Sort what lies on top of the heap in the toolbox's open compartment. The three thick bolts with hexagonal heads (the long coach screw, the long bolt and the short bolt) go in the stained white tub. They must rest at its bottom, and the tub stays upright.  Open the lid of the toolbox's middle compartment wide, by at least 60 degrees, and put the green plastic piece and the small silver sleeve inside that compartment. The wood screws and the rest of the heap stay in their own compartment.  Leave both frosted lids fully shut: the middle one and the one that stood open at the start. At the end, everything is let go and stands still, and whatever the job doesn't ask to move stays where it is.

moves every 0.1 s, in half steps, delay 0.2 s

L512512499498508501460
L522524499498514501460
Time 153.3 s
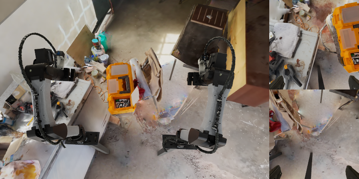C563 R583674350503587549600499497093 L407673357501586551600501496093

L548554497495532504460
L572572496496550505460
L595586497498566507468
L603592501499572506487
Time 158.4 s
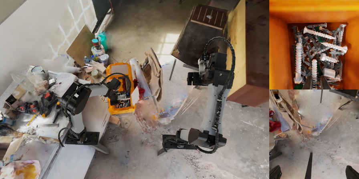C563 R583674350503587549600499497093 L471759352530595499511496401013

L501502502501500502495
L498502501501500502495
L498502501501500502495
L498500501501500502495
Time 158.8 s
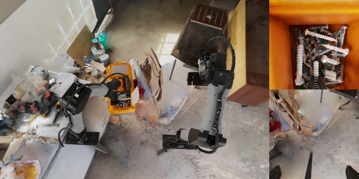C563 R583674350503587549600499497093 L472759352531595500512496401007

L498502501501500502495
L498494501503500500506
L498488501
L497472502506500498500
L495454504506500498500
L495426504
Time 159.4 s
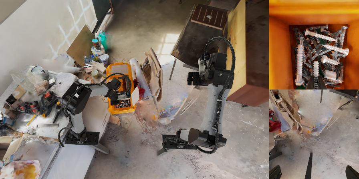C563 R583674350503587549600499497093 L472759352530595500512496401007

L498402504503500498500
L500398507502500499500
L503402510
L498432501
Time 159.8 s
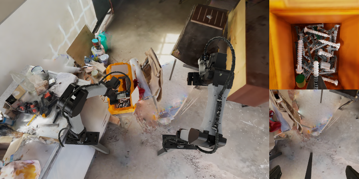C563 R583674350503587549600499497093 L471751353530595501512497401007

L495456496
L495470496
L500472503
L503470508
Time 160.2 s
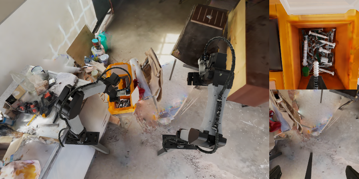C563 R583674350503587549600499497093 L471746352528596499512495401007

L504470509
L506470511505500496500
L506478511
L502490506
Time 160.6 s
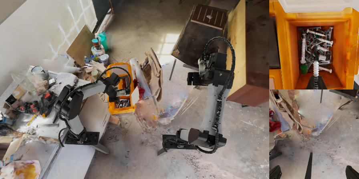C563 R583674350503587549600499497093 L471744352529596500512496401007

hold
L498502497
hold
hold
